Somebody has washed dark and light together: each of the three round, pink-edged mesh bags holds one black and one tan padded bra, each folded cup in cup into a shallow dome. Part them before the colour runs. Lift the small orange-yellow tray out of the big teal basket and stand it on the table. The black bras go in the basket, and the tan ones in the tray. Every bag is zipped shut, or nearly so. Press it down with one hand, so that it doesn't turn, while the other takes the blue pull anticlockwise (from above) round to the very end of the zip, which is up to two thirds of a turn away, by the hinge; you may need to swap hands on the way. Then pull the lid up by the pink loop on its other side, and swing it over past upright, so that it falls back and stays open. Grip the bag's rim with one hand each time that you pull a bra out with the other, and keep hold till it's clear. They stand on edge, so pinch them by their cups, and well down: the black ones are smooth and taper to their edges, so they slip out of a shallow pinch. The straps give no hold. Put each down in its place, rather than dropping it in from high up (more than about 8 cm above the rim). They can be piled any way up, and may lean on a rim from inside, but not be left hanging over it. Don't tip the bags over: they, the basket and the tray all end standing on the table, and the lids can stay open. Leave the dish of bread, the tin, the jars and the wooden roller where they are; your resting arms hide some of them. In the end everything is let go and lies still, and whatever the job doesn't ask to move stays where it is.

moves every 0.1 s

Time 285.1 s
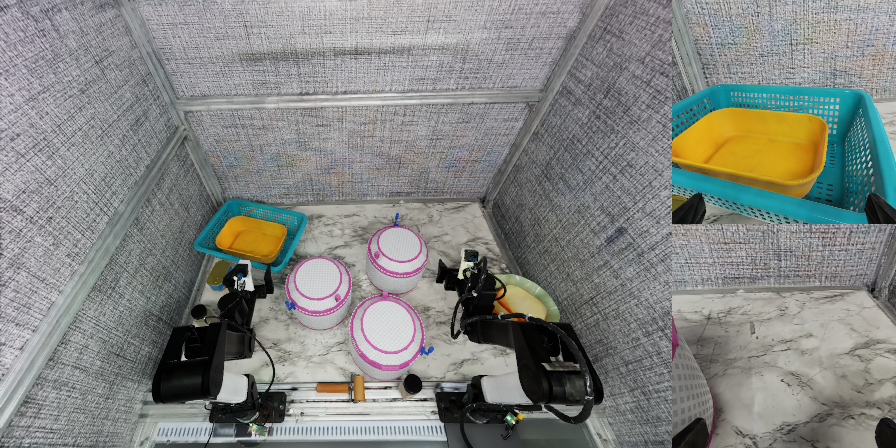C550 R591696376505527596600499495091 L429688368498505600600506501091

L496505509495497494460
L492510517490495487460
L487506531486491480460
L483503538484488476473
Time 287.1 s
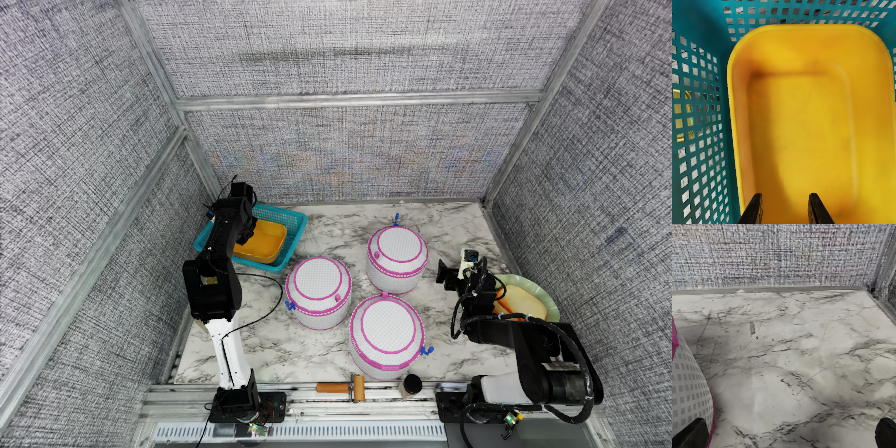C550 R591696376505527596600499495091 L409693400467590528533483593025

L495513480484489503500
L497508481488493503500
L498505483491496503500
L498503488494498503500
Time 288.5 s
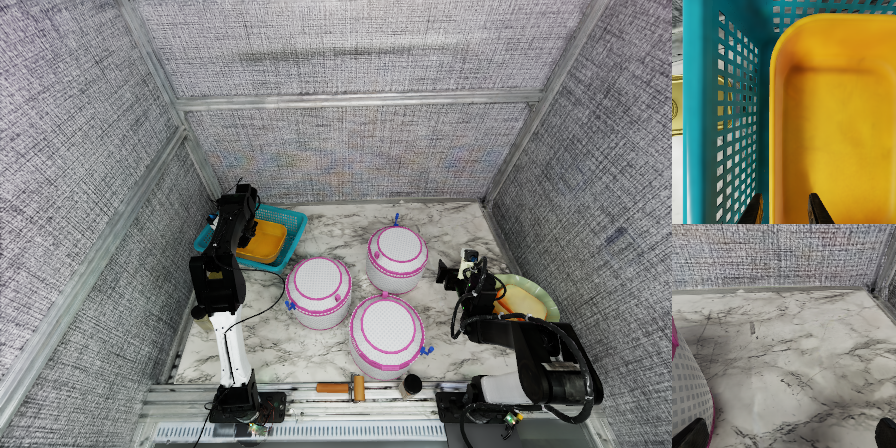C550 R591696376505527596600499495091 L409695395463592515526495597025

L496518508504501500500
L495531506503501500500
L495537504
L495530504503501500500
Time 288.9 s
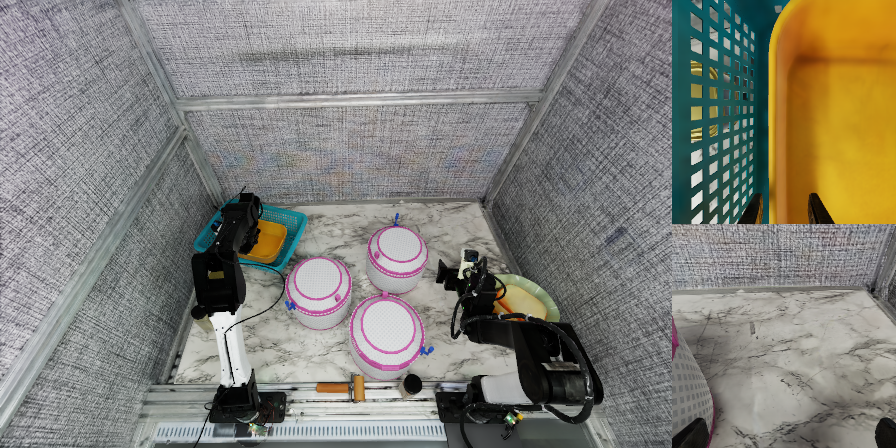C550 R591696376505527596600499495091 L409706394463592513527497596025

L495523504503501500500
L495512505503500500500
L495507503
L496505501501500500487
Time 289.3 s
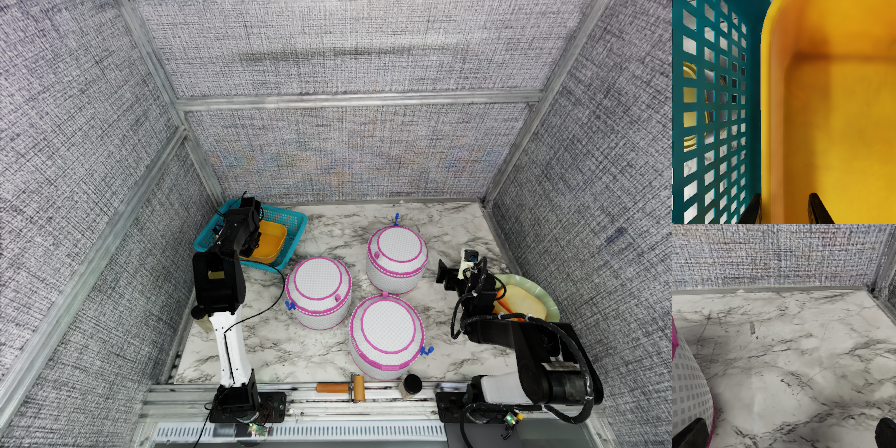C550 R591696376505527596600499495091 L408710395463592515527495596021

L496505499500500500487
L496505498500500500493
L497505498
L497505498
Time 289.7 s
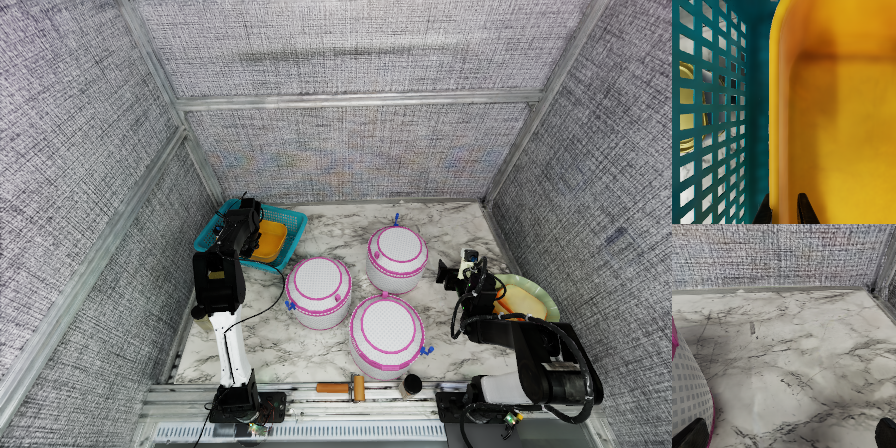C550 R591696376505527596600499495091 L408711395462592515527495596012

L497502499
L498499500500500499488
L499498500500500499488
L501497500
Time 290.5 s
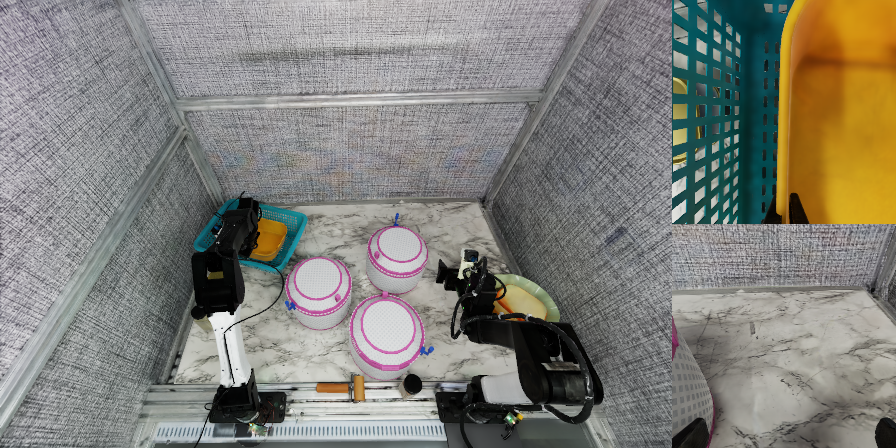C550 R591696376505527596600499495091 L407710396462591517526493596003

L502498495
L502499495
L502499495
L502499495
L502500495
L502501495
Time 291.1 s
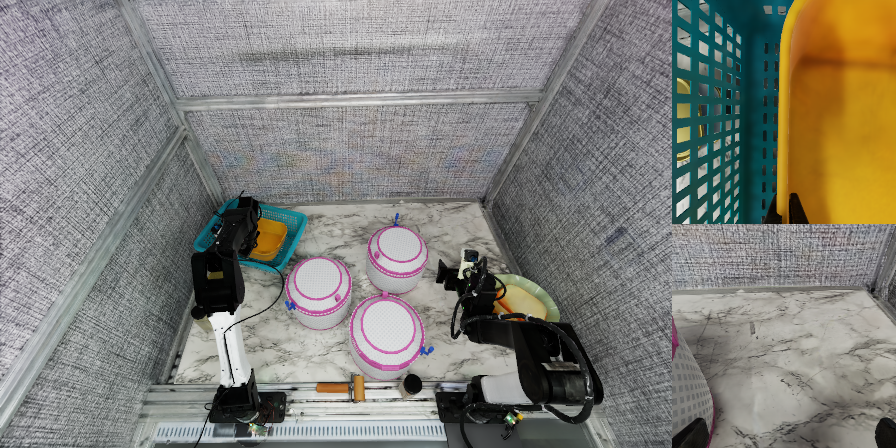C550 R591696376505527596600499495091 L407709396462591517526493596002

L502502496
L502502496
L502502496
L502503497
L502503497
L502503497
L502502497
L501503497
L501503497
L501502497
L501502497
L501502497
L501502497
L501502497
L501502497
L501502497
L500488498500500501498
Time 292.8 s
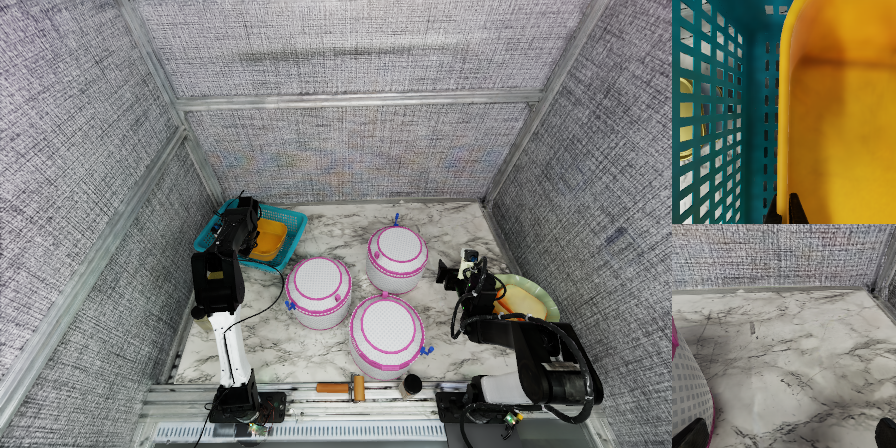C550 R591696376505527596600499495091 L407709396462591516526493596002

L499474498
L498451502503501502498
L497431510508502503498
L493413523516509503498
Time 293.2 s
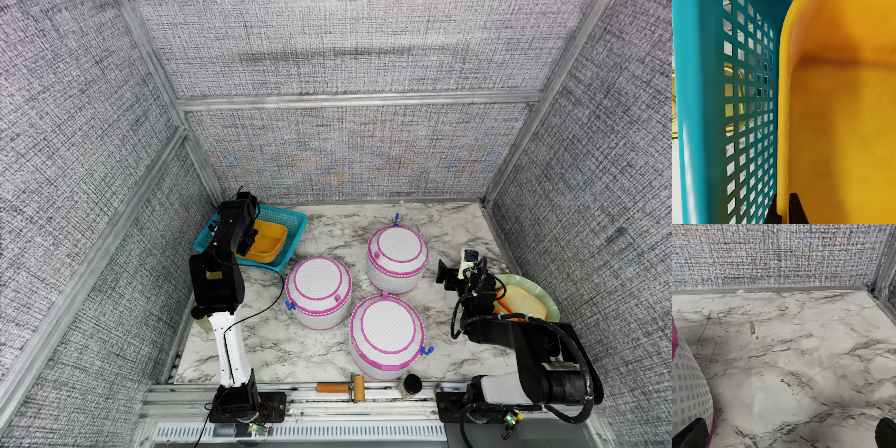C550 R591696376505527596600499495091 L408700391465593509529502596002

L489402534523515502498
L483402533527521502498
L477401530531524503498
L478411511529523505498
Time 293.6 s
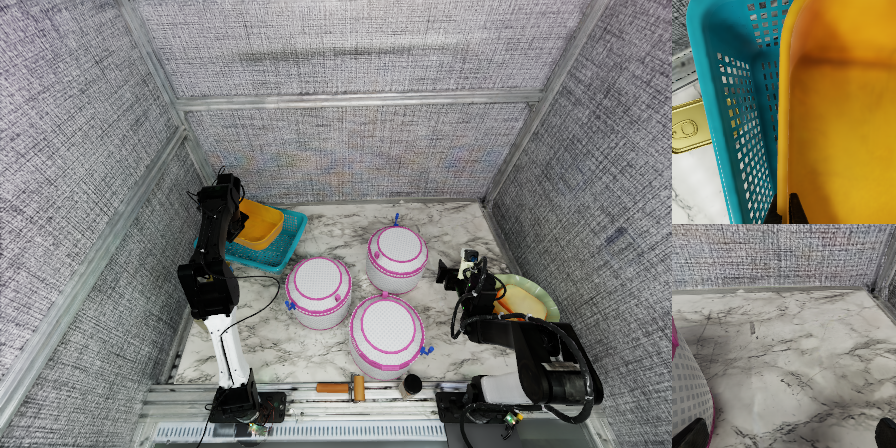C550 R591696376505527596600499495091 L405682393473594523546492588002

L481415497529521507498
L487423480528519510498
L489428472529517511498
L489433467530515514498
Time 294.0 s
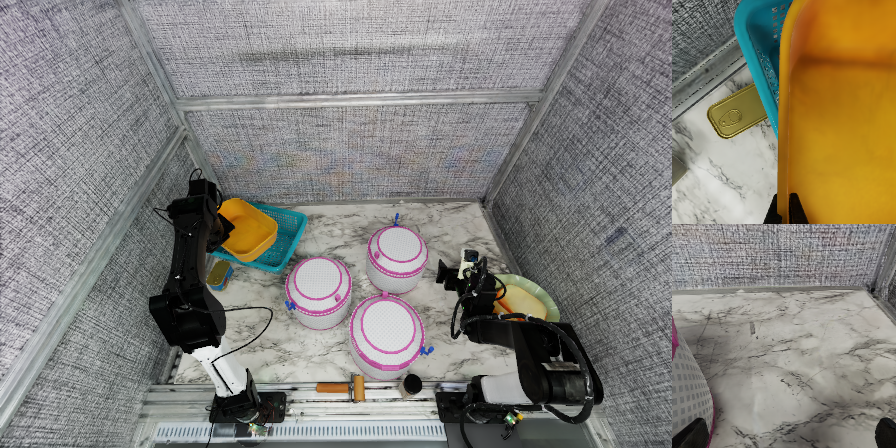C550 R591696376505527596600499495091 L404670375479592532561487578002

L487435465533514516498
L487439464534514520498
L486441463535514523498
L487446462534515528498
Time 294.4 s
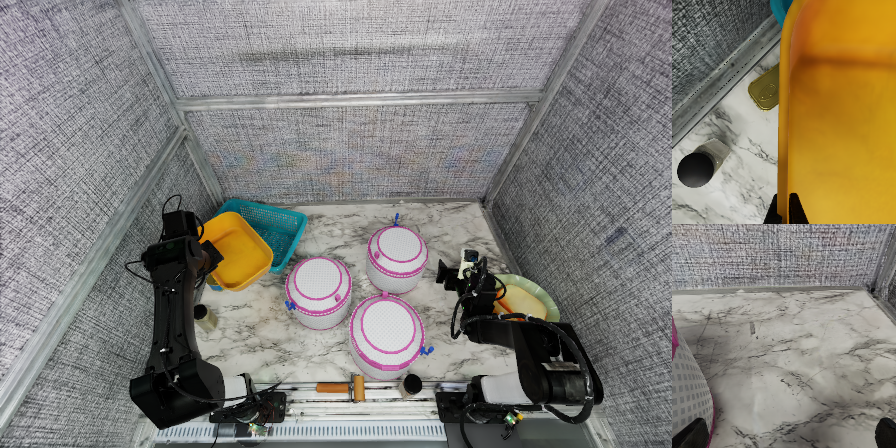C550 R591696376505527596600499495091 L405665350477586545573484567002

L487450460532516531498
L492465463526520533498
L496477467520523534498
L502498481511526527498
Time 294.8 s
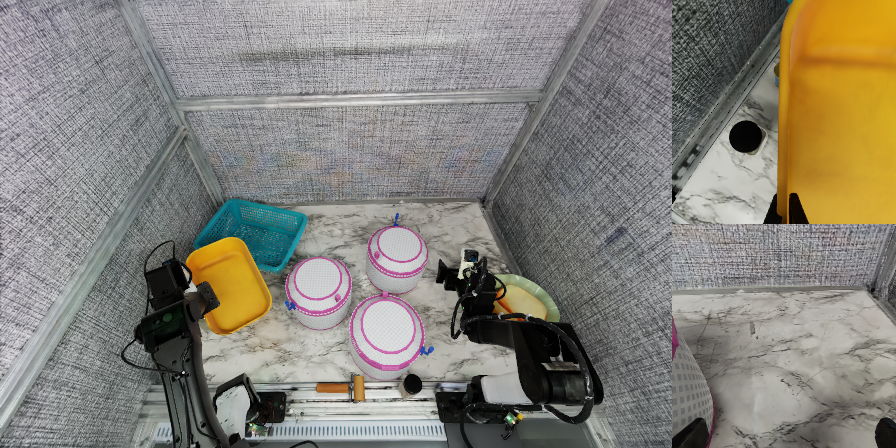C550 R591696376505527596600499495091 L407668328471578556586495551002

L505512490505527520498
L505523507501525509498
L505534519499523502498
L501537532501518497498
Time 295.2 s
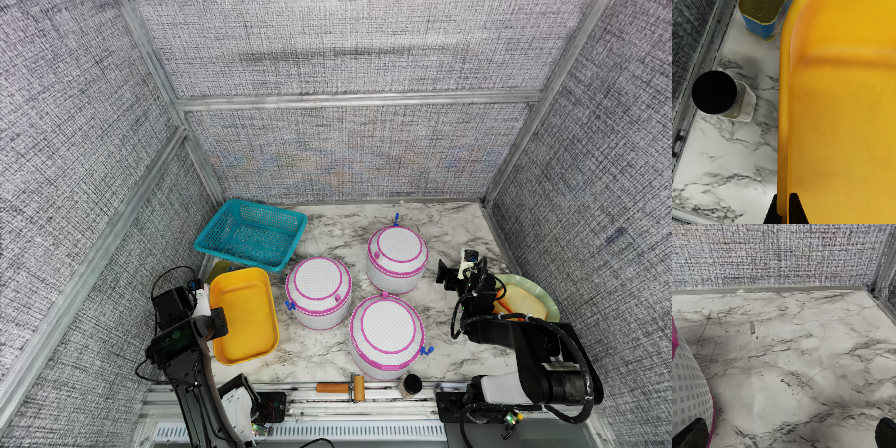C550 R591696376505527596600499495091 L414686321489587548595496530002

L495539540502513494498
L487533543508507499498
L481527544513504504498
L479517539518501509498
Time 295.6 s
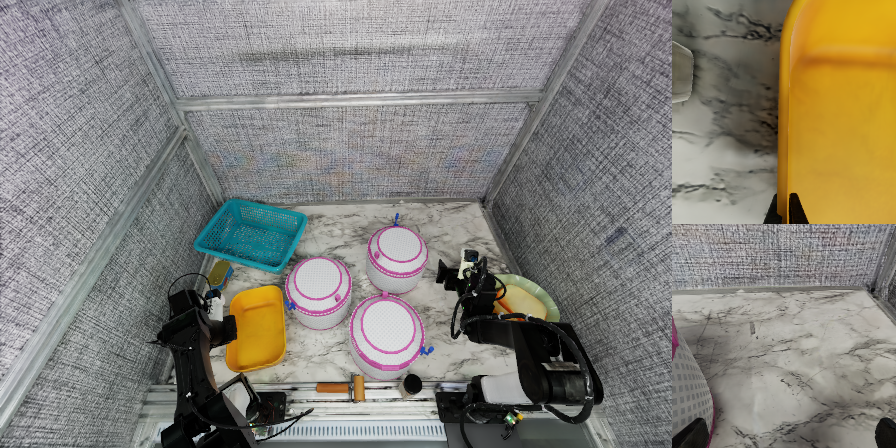C550 R591696376505527596600499495091 L418707321508594532596483525002

L478509537519500511498
L478498536520500512498
L478492533517500512498
L478489529515499511498
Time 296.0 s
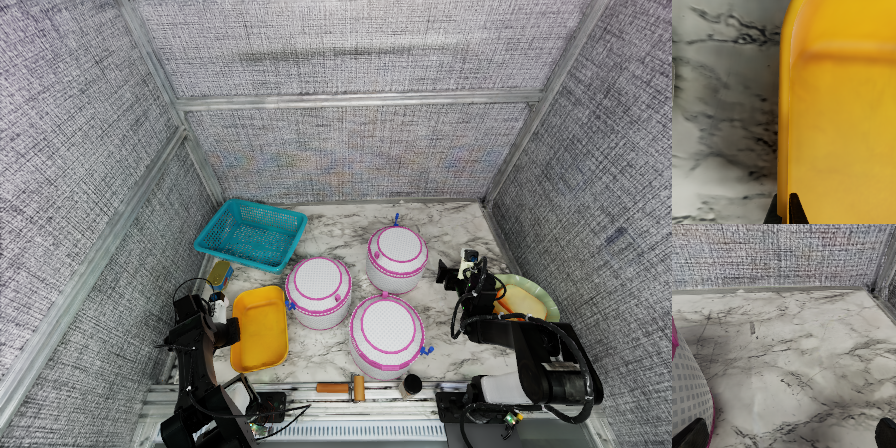C550 R591696376505527596600499495091 L418712323509593536596482523002

L478487528514498511498
L478487527514498511524
L479487527514499511524
L479486527514498511517
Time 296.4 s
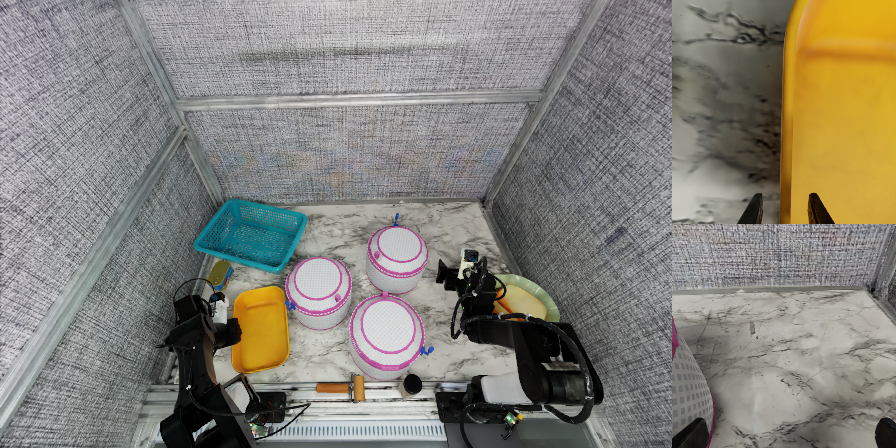C550 R591696376505527596600499495091 L418712323509593536596482522025

L479484527514499511500
L480485525513499510500
L483486522511499509500
L486488519510499507500
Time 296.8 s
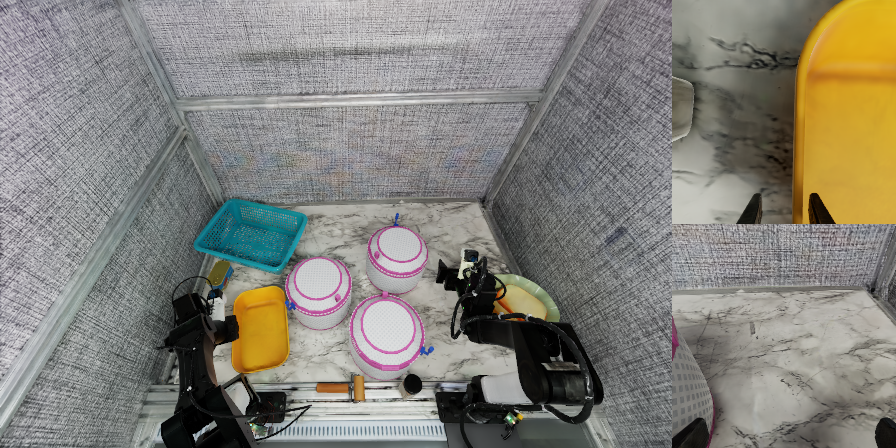C550 R591696376505527596600499495091 L415711326504591541597486522025

L489490516508499506500
L492492512506499504500
L494495508504499503500
L497496505
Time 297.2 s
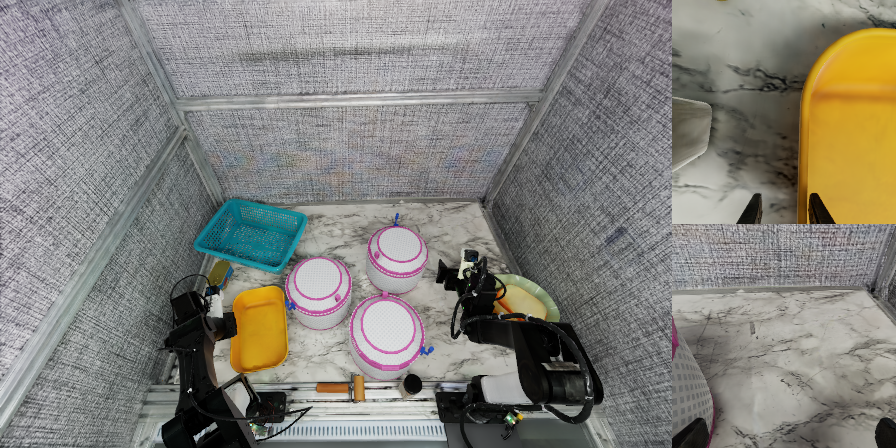C550 R591696376505527596600499495091 L413709329500589546597489522025

L498498503
L500499502
hold
hold
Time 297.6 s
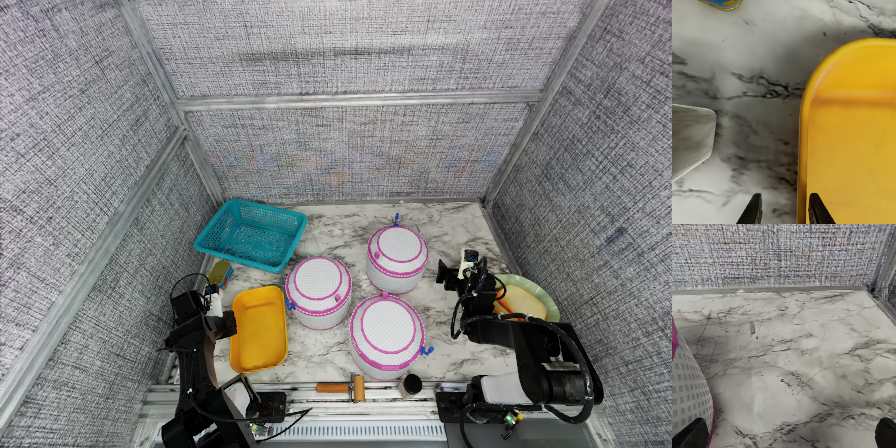C550 R591696376505527596600499495091 L412709330498588547597490523025

hold
hold
L502491494497500498500
R500501500 L504482488495500497500
R498503499498498498500 L503464493499501499500
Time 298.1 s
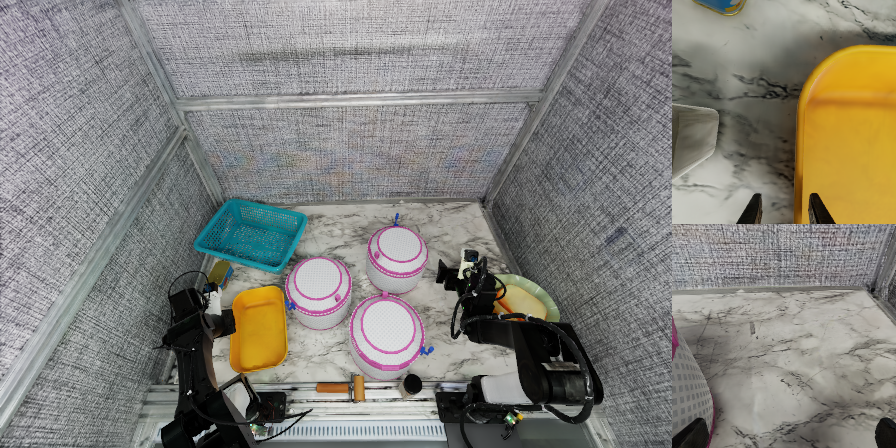C550 R591696376505527596600499495091 L412705330498588547597490523025

R496505498496497497500 L504453497503502501500
R491496496494491492461 L513443509511508505500
R486486494494486488461 L523439519516514508500
R481468495496481484480 L539442531520521507500
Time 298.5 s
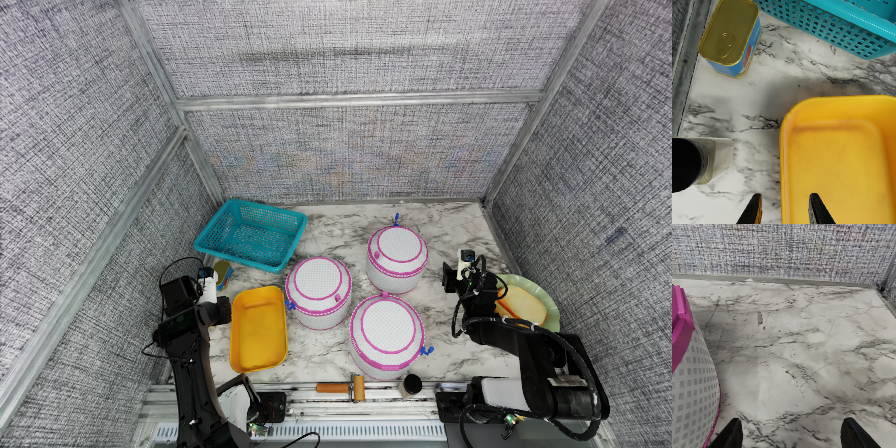C550 R589694374499530595600492503053 L415685335495580560599496513025

R476461495496477481500 L547446539522524506500
R472468494493475480500 L553454544520524502500
R470477491490474480500 L556457548519524500500
R467486490487473482500 L559462551516523498500
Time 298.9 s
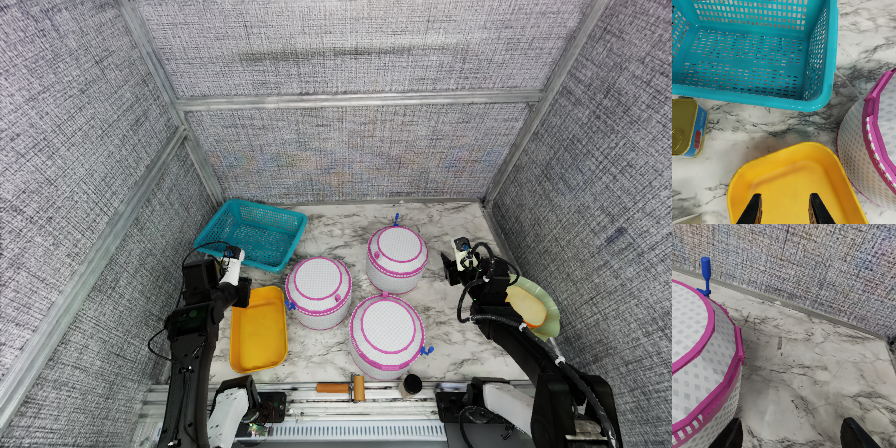C550 R582679374484531594593474524053 L434671348512567573598501483025

R467489490486473483500 L561466553513522496500
R466491491485473485500 L564475553508520496500
R465492491485473487500 L566478552506519495500
R466498492484473489500 L568480549505517496500
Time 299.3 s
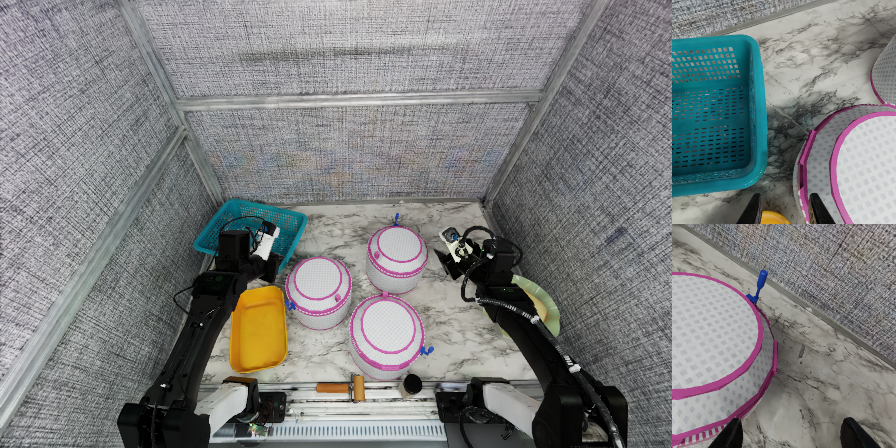C550 R574671374468542585580463548053 L455666364533564569591499459025

R468505493482474490500 L567483548505515496500
R469509494481475492500 L569490547503513496500
R469508495481475494500 L569495547502512497500
R471507495482476496500 L570499547502510497500
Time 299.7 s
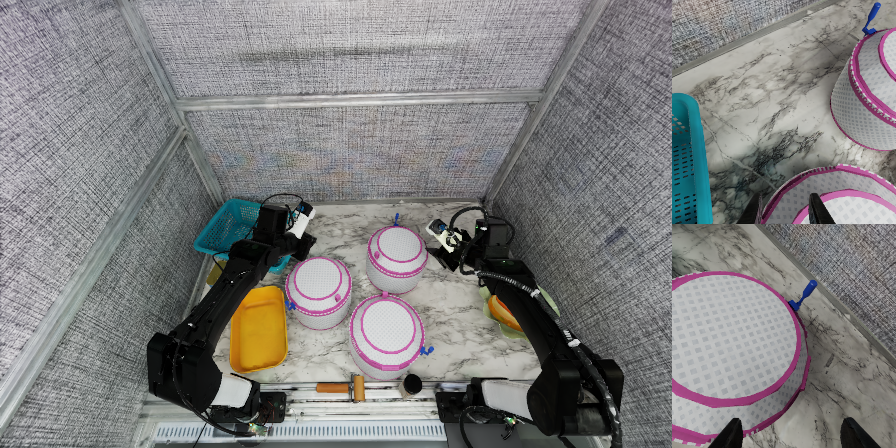C550 R567669376456557569564465569053 L479664379546563563582496443025

R471507495482476497500 L570500547503509497500
R472508495481476499500 L570503545504508497500
R472509496481477500500 L570505545505507497500
R472510496481477502500 L570507544506506496500
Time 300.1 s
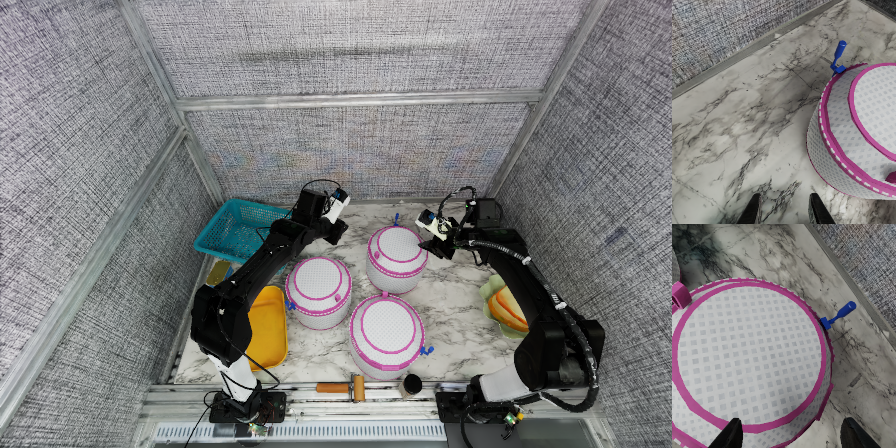C550 R561669380446567551547474584053 L503666392554561558575496434025

R472511495480478503500 L571509544506505496500
R472510495481479505500 L571511543507505495500
R473510496481479506500 L571512542508504494500
R475510494483481507500 L564514536509503493500
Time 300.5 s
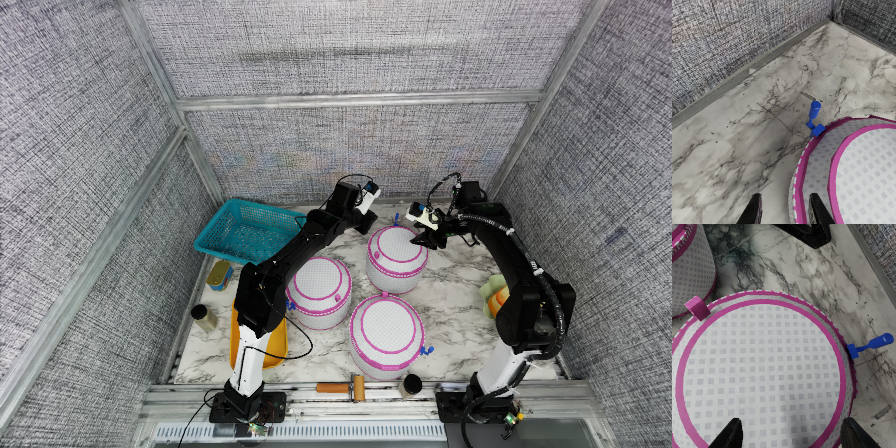C550 R554671385437571531531486594053 L527670405561554558570497429025

R476509495484483507500 L559514533509502493500
R479508494486486507500 L549513527508502493500
R481506496488488507500 L543511525508501493500
R485505492491492506500 L525509517506500496500
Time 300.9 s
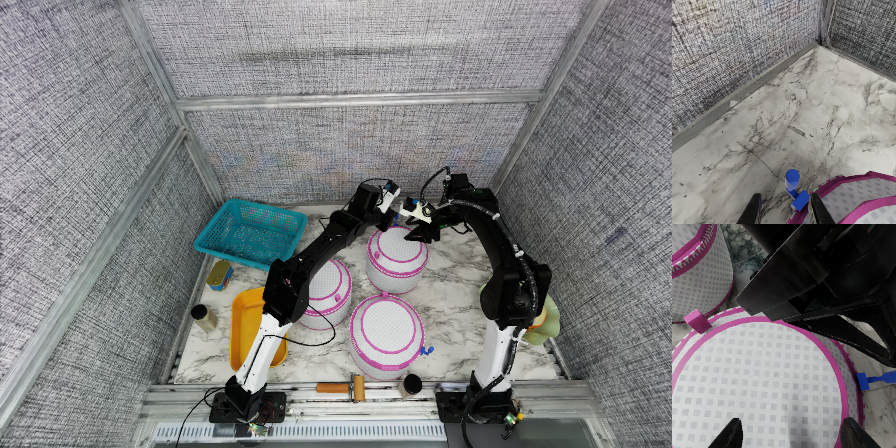C550 R550673390432571519520493598053 L543674412566546559567498426025

R489504488492494504500 L512506512504499497500
R491502486493496504500 L503504508
R491502487493497504500 L501502508
R492501489494497504500 L501503507
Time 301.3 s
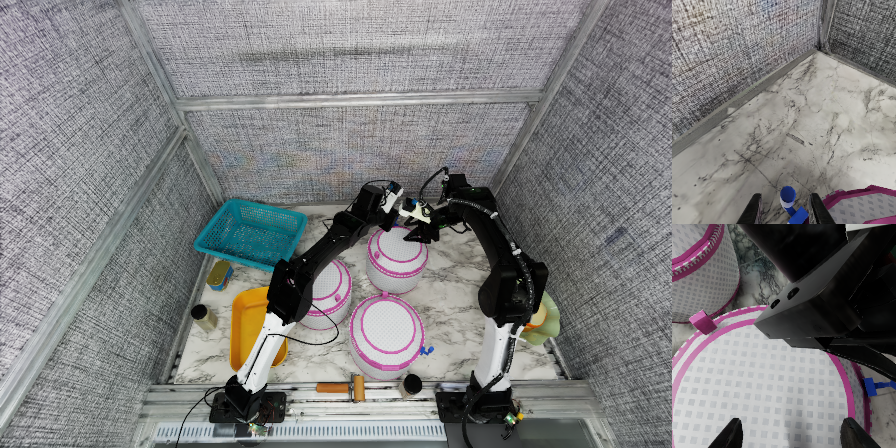C550 R550673389431571516518495598053 L545674413567544560567498426025

R492502490494497503500 L501504507
R493502492495498503500 L500505506
R495502495496499502500 L500506504
R498501498 L499505502
